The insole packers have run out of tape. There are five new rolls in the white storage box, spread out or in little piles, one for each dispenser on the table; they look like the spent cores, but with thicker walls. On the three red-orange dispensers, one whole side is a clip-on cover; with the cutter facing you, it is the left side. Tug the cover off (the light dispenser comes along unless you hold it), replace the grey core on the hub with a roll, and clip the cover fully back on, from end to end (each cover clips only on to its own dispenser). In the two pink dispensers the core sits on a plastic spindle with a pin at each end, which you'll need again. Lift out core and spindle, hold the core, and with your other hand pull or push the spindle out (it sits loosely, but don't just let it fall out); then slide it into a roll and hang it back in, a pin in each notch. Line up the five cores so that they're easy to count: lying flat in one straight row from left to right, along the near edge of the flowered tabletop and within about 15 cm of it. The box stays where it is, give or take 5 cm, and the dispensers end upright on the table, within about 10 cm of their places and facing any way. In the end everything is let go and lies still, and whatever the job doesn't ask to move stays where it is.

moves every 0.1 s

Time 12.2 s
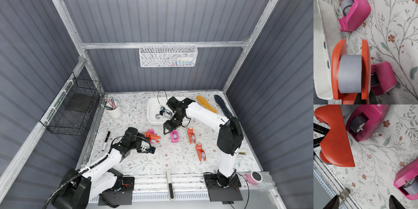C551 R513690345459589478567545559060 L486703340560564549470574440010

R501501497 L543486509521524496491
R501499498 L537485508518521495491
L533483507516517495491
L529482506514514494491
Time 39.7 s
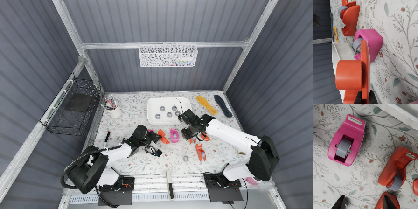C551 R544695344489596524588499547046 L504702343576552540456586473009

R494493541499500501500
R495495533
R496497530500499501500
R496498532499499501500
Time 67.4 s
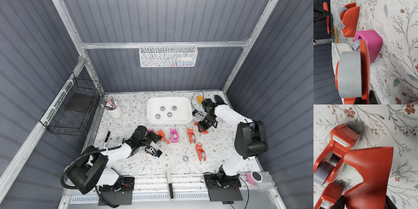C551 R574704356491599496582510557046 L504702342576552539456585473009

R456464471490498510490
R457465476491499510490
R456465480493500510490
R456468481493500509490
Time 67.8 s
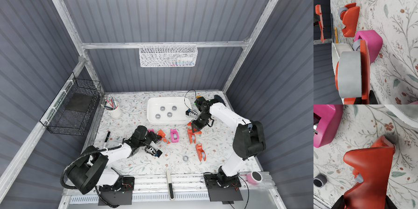C551 R560697353482598491578519559046 L504702342576552539456585473009

R455472480492500509490
R455476480491500508490
R457477481491500508490
R456478481491500508490
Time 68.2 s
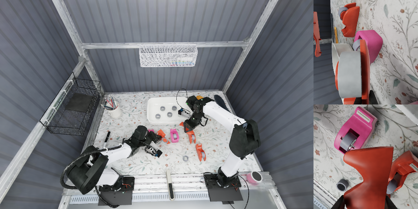C551 R546693350476596487575527560046 L504702342576552539456585473009

R455479482492500508490
R456480482492500508490
R455482482492500508490
R455484483492500508490
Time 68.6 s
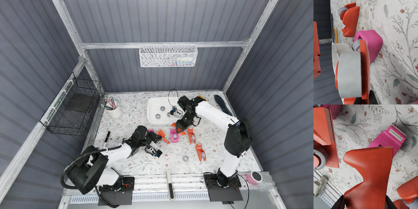C551 R532691348470594482572534560046 L504702342576552539456585473009

R459486485493500507490
R462488487495500507490
R467489489496500507490
R471489491497500506490
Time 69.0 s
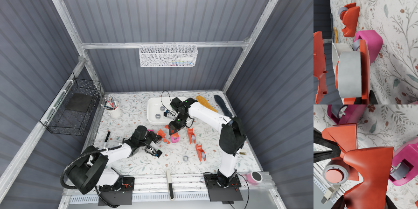C551 R521692345467592478570540560046 L504702342576552539456586473009

R474489492497500506490
R478488493497500505490
R483490493498500504490
R486492493498500504490
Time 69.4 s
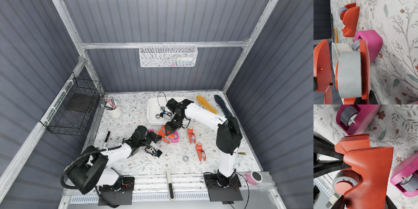C551 R515693344465591477569542559046 L504702342576552539456586473009

R489493493499500504490
R491495492498500503490
R493498491498500502490
R494500489497499501490
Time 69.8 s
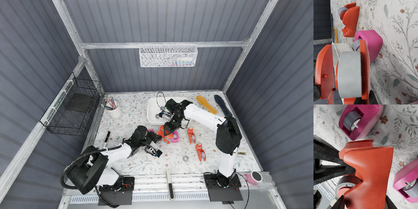C551 R513694344463590478569542559046 L504702342576552539456586473009

R495499490497499501490
R497496491497499501490
R498494491497500501490
R499493491497500501490
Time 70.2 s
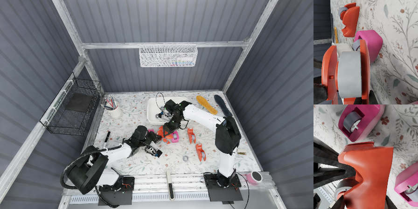C551 R512695344463590478569542559046 L504702342576552539456586473009

R499493490497499501490
R499493490497499501490
R499493491497499501490
R500493494
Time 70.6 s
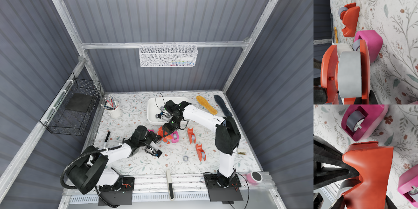C551 R512695343462590476568544559046 L504702342576552539456586473009

R501494496
R501494498
R501494500
R500495501
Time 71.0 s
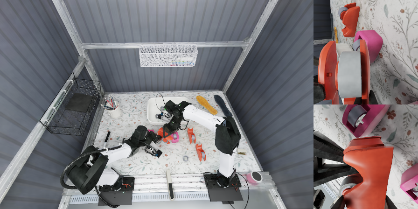C551 R512695341463589474568545558046 L504702342576552539456586473009

R499495502
R499495502
R499495502
R499496502
R499496502
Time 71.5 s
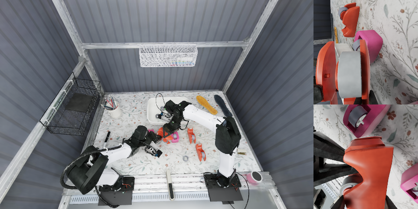C551 R512694342463589474568545558046 L504702342576552539456586473009

R500497501
hold
hold
hold
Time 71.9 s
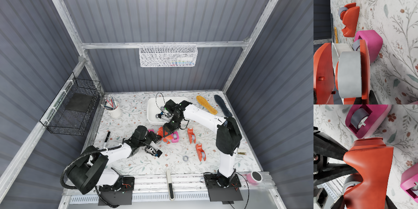C551 R512693342462589475568545558046 L504702342576552539456586473009

R500502500
R500502500
R500502500
R500502500
R500502501
R500502500
R500502500
R500503500
R500504499
R500506499499500499490
R500507498
R500508496498499499490
R500510496497499499490
R500510495497499499490
R499511495497499499490
R499512495497499499490
R498512495
R498512495
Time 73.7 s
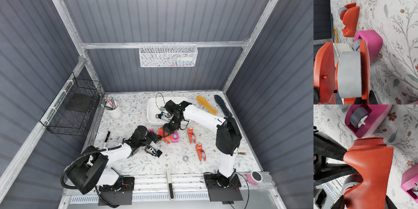C551 R512694341462589475567545559046 L504702342576552539456586473009

R498512496
R498511496
R499511496
R499511496497500499490
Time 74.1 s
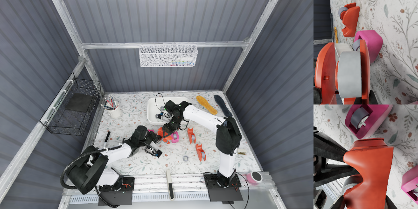C551 R511694341462589475567545559046 L504702342576552539456586473009

R499511496497500499490
R499509497
R499507498
R500505499
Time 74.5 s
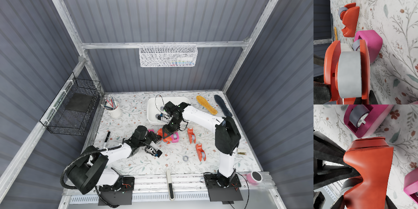C551 R511696341462589473567546558046 L504702342576552539456585473009

R501503499
R501502500
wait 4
R500503500 L501496502
R499506500 L502493503
R498509500 L503490504
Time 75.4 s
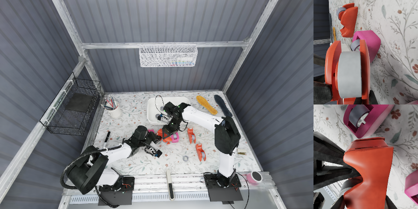C551 R511697340462588473567547558046 L504703342575553539455585472009

R498510500 L505486506
R498509501 L505484507
R500507501 L506483507503500497492
R501506500 L506482507504500496492
